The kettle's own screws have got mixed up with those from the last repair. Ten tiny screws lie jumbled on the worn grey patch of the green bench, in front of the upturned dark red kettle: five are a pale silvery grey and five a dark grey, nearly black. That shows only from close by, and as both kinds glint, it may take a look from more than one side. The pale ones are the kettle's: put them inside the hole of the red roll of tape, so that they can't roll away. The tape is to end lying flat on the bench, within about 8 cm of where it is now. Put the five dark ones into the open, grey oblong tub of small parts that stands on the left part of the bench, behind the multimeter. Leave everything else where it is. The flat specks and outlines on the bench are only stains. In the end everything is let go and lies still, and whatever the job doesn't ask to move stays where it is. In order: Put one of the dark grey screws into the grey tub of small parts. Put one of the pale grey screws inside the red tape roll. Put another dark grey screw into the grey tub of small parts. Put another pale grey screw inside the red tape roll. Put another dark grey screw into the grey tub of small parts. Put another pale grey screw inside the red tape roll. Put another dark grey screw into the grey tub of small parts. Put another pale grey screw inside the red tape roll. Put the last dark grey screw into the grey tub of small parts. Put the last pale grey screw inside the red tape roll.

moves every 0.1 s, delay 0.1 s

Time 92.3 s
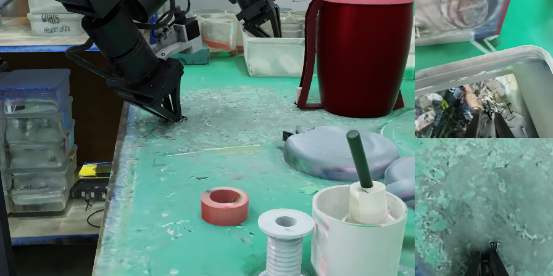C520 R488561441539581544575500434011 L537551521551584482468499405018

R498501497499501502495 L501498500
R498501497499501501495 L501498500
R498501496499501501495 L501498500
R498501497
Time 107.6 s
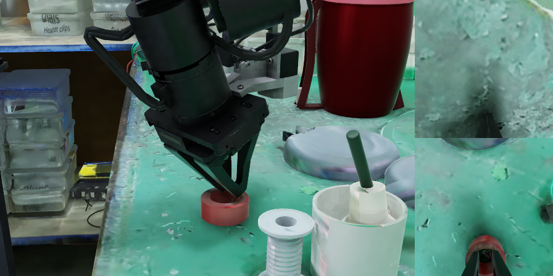C520 R507556369529592527566501424016 L495562440520597484432502427000

L500497505
L500496506
L500496506
L500496506
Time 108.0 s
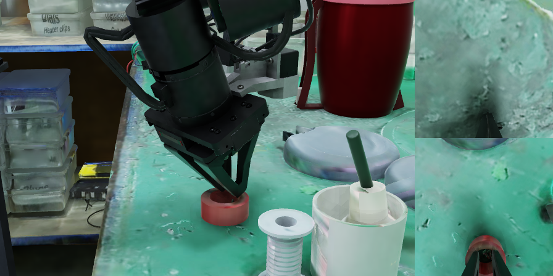C520 R507556369529592527566501424016 L495562440519597482432500427000

L500496506
L500496506
L500496505
L500496505
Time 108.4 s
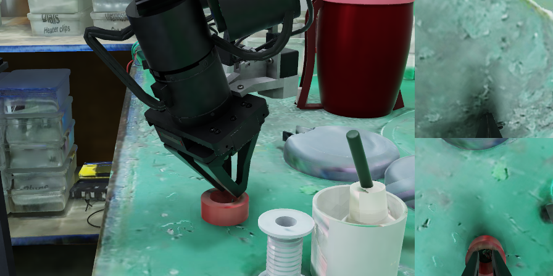C520 R507556369529592527566501424016 L495562440519596482432499427000

L500496505
L500496504
L500497503
L500497502
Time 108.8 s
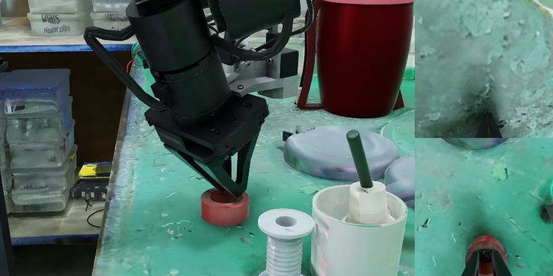C520 R507556369529592527566501424016 L495562441518597481432498427000

L500496501
L500496502
L498496499
L496495496500501499500
L494495493
L492495490500502499500
L490495488500503499500
L490495487500503499500
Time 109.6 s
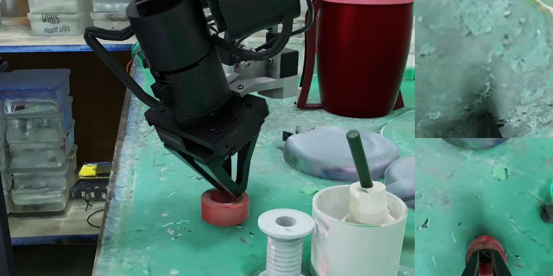C520 R507556369529592527566501424016 L495562441518597482432499427000

L489495486500504499500
L488494484499504499500
L487494483499504499500
L488493483498504499500
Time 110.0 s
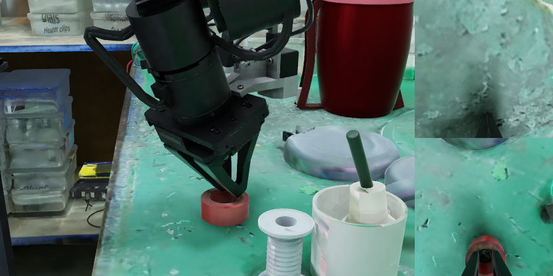C520 R507556369529592527566501424016 L494562440518597484431501427000

L489493484497504499500
L491492486497503499500
L493491487497503499500
L493491486496503499500
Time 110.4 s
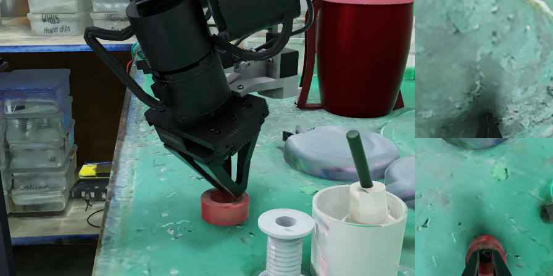C520 R507556369529592527566501424016 L493562439518597484431501428000

L493491486496503499500
L493491486496503499500
L493491487496503499500
L493491486496503499500
L495492487496502498500
L499492489496501498500
L504492494497500497500
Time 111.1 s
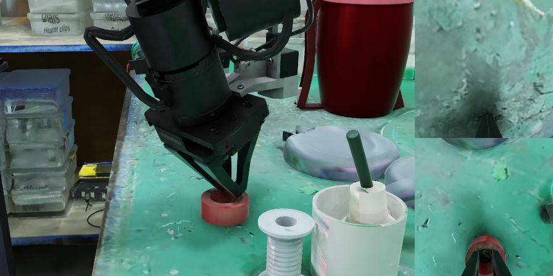C520 R507556369529592527566501424016 L489562437516597484429500430000

L507493497497499497500
L507495498498499497500
L507496498
L506498498
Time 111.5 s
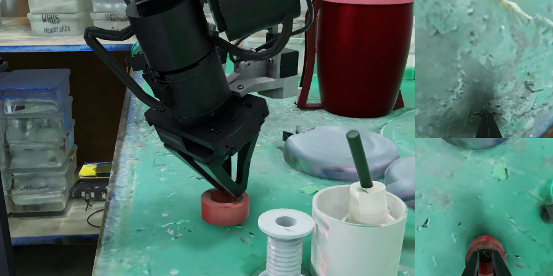C520 R507556369529592527566501424016 L489560436516597482428499430000

L505499499
L504499499
L502499499
hold
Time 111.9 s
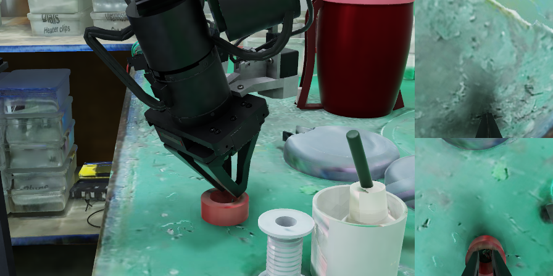C520 R507556369529592527566501424016 L490560436518597481428500430000

hold
hold
L500497501500507500516
L500494501500514499516
L499489500499521499511
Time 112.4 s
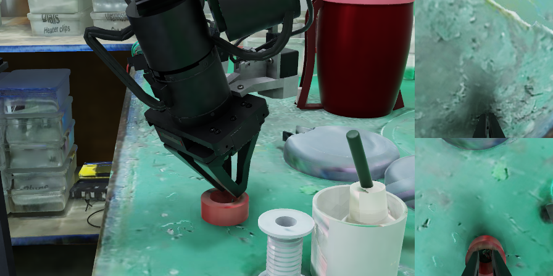C520 R507556369529592527566501424016 L490560435518596481427500432010

L500485501499525499500
L499480503499527499500
L497477504499528499500
L492480508499528499500
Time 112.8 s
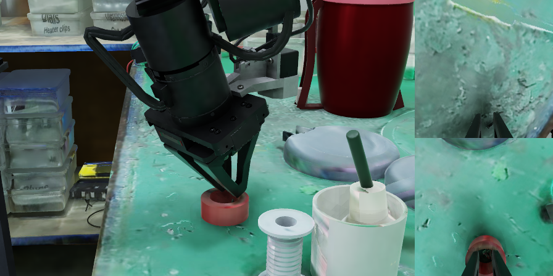C520 R507556369529592527566501424016 L491557435516596476415501448015

L488483511499529500500
L488493511499528501500
L487504510500527502500
L487510508500522503500
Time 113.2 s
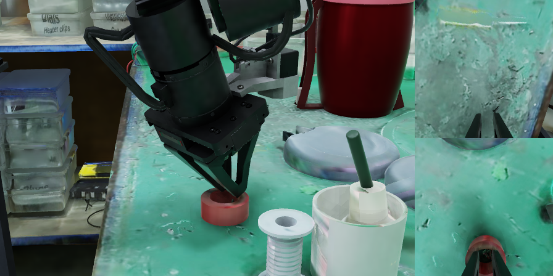C520 R507556369529592527566501424016 L491551437513595471405504470015

L487513506501521503500
L487517505501520504500
L487519506501520505500
L487519506501515506500
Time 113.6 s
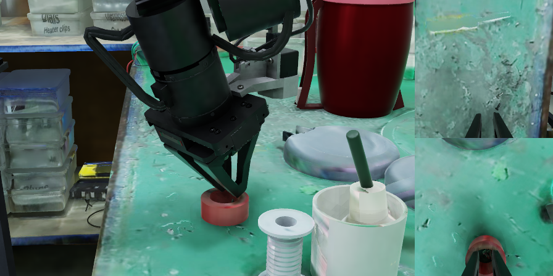C520 R507556369529592527566501424016 L490551438511594468401508488015

L488522506502510507500
L489525505502506507500
L488525505502504508500
L488525505502503508500
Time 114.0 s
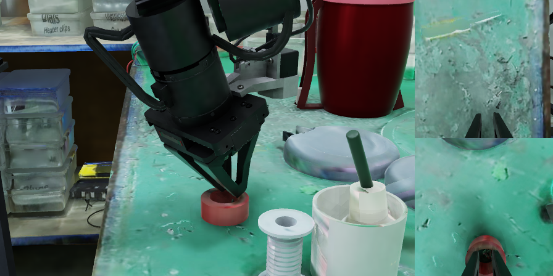C520 R507556369529592527566501424016 L490551438510594466400509496015

L488525505503503508500
L488524505503502508500
L489524505502502508500
L489524505502502508500
L490523505502502508500
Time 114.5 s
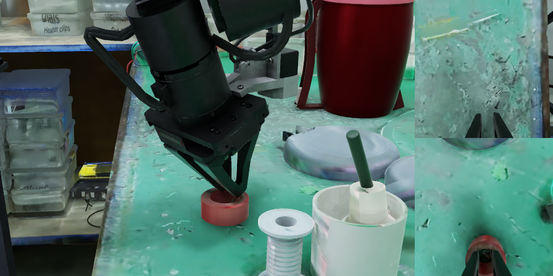C520 R507556369529592527566501424016 L490552438509594466400508498015

L492519505502501506500
L494510504502501504500
L496501502
L499498500
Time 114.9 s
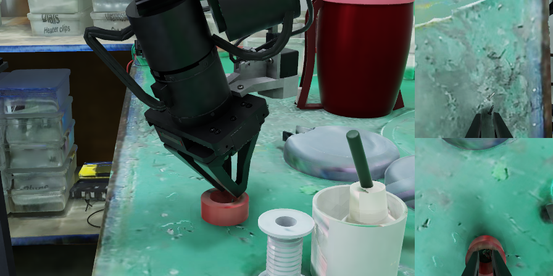C520 R507556369529592527566501424016 L488558439503595468400503499015

L500498499
L501498499
L502497499
L502498499
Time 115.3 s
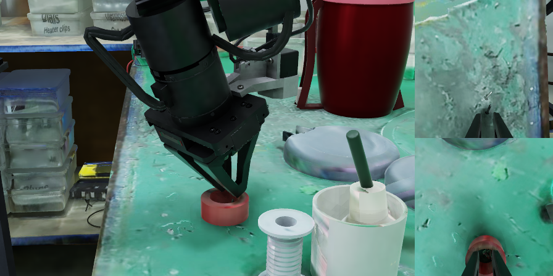C520 R507556369529592527566501424016 L487558440502595468400502499015

L502497499
L503497498
L503497498
L502498499
hold
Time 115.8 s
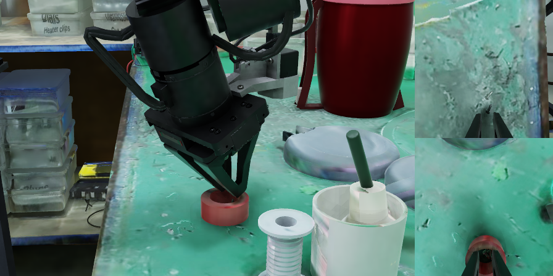C520 R507556369529592527566501424016 L487557439502595468400502499015

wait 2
L500505502500499501500
L499508503501499502500
L499509504
L499511504501499503500
L499512504501499503500
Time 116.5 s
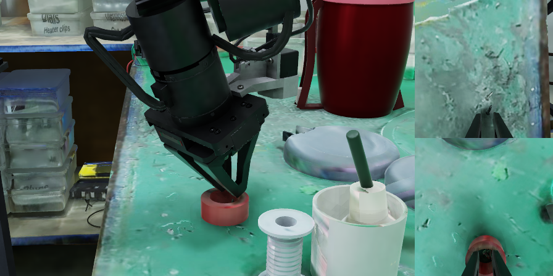C520 R507556369529592527566501424016 L487558439502595468400502499015

L499510504
L499508503
L500507502
L500507502501499501500
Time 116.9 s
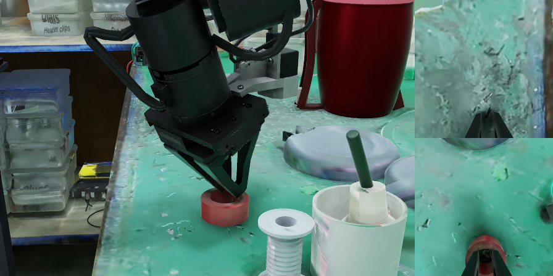C520 R507556369529592527566501424016 L487561440500595469400500499015

L500508502
L500507502
L500505501
L501503501
L501503501
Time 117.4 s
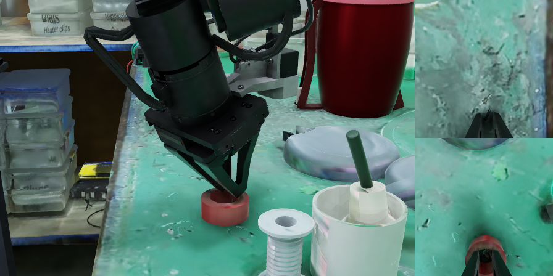C520 R507556369529592527566501424016 L487562440499595470400499499015

L501503501
L501503501
L501503501
L501503501
L501503501
L501503501
L500503501
L500503502
L500503502
L500502502500500501495
L500501502500500501495
L499501501500500501495
L499500501501500501495
L498500501501500501495
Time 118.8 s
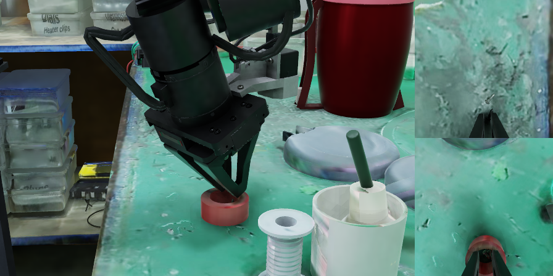C520 R507556369529592527566501425016 L487562440500595469400499498008

L498501501501500501495
L498501501501500501495
L498500501501500501495
L498500501501500501508
L498500501
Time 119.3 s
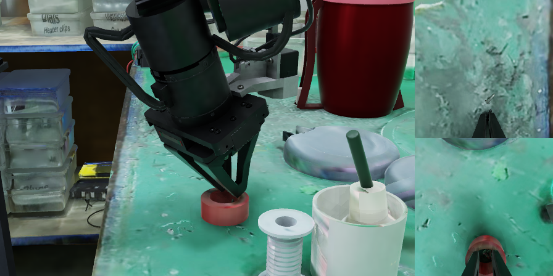C520 R507556369529592527566501425016 L487562440500595469400499498005

L498500501
L498501501
L498500501
L498501501
L498500501
L498500501
L498500501
L498501501
L498500501
L498500501
L499501501
L499501501
L499501501
L499500501
hold
L499501501
L499500501
L499500501
hold
R500492500 L500491501500500499500
R500483500 L501481500499500498500
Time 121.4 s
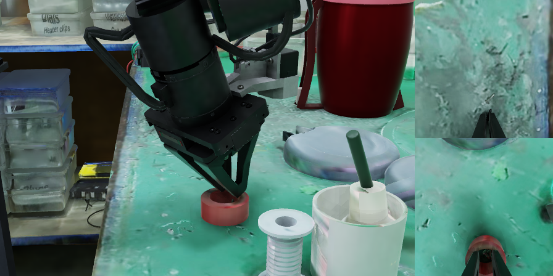C520 R507556369529592527566501425016 L487562440499595469400499498005

R499470505 L503462499498500496500
R500456509 L506443497496500493500
R497456519499499498500 L513431499493496489500
R494459526499498498500 L520422502490491486500
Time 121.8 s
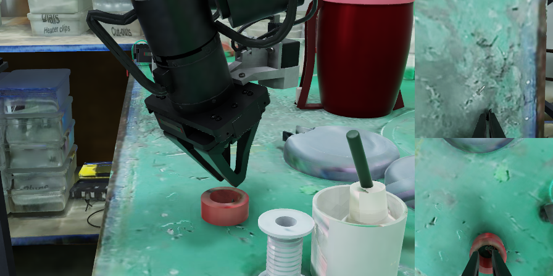C520 R507553371527592527566503425016 L485559442495596473400494497005

R494468520 L520431501489492486500
R494473517 L523432503489489485500
R495479517498502498500 L527444511489488485500
R495480522498502497500 L532449520488486485500
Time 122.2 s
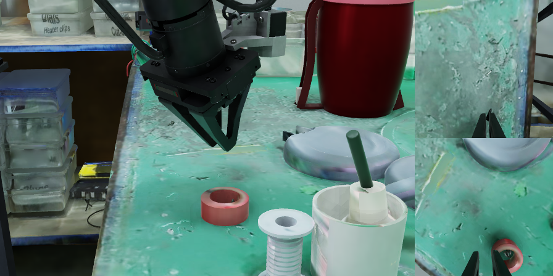C520 R504548379525593528569504428016 L487548445502596470401499489005

R495480530498500496500 L536452529488485484500
R495480531499500496500 L539457532488485484500
R496481528499501496500 L540460529487486483500
R497481527498502496500 L540461525487487481500
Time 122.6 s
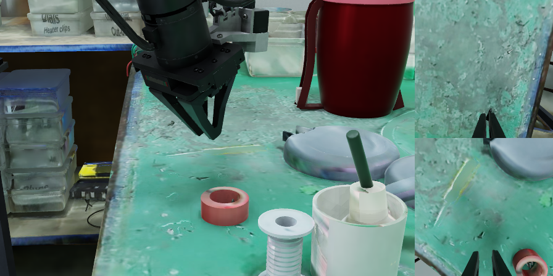C520 R501549389522593528572504430016 L493544458509595470404501472005

R500481517498503496500 L532462512488491482500
R501482518499503496500 L534458511488491482500
R500485519499503496500 L538456514488491481500
R498487524498502497500 L541454521487489480500
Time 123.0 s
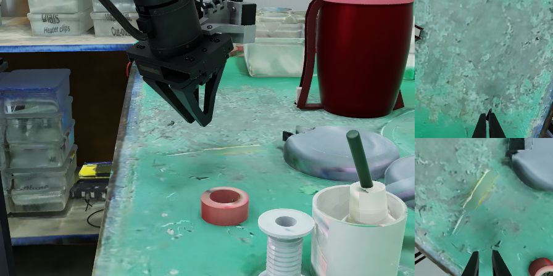C520 R498548397522594528572503431016 L498544468516594470408502460005

R500488520499501497500 L537455516488491481500
R501489521499501497500 L538455517489491481500
R500494520498502498500 L540454516489491481500
R498497525497502499500 L544453521489489481500
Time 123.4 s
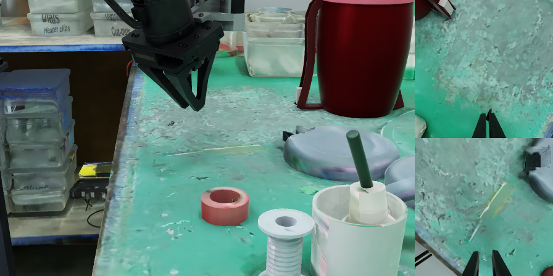C520 R497545405523593528574502433016 L503544478522593470415503448005

R498500520497502499500 L541454514490492481500
R496504520497502500500 L542459518491491482500
R496505518497502501500 L541465519491491484500
R497504523497502501500 L545467524491489485500
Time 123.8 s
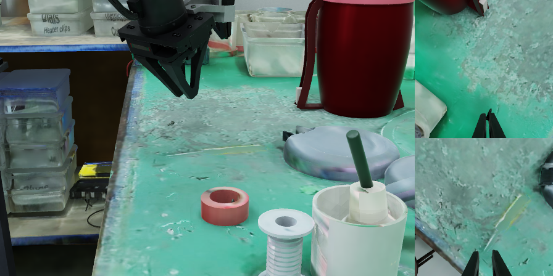C520 R494545413523593529575502434016 L509539487530591471422506438005

R499503519497502500500 L539471519492492486500
R497503520497502500500 L537475521492492488500
R497503520497502500500 L536476521492491489500
R497504525497501500500 L541474526492489489500
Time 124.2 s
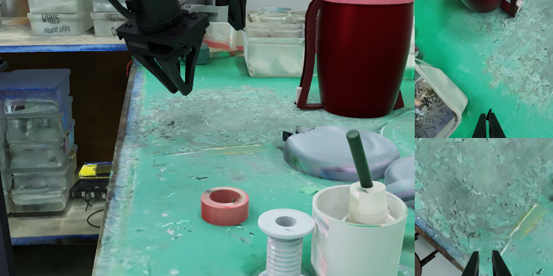C520 R492545421522593529576502435016 L517537496537589472430507429005

R498503518497501500500 L532476520493492490500
R497506518497502500500 L531477522493491491500
R497508518497502500500 L531478523493491492500
R497510523497502500500 L537477527492489491500
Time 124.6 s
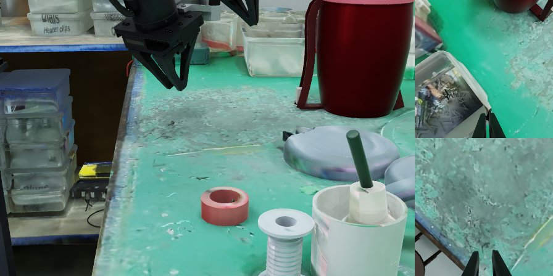C520 R490546429521593529577502437016 L523536505540588475439505421005

R497509518497502500500 L529479522493491491500
R499513512497502500500 L525482520493491492500
R501515506497503500500 L524483515494492492500
R504516505497503499500 L528482514494492491500
